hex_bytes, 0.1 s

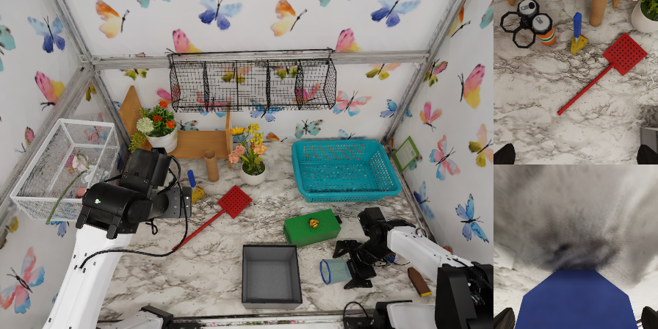R 284 856 300, -40 91 -7, 13 -2 -99, 91. L -198 560 363, -1 82 58, 100 1 2, 92. Camera 886, -1 76 65, 100 1 0

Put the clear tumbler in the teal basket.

8017E97D081A811810013800800800800800800000
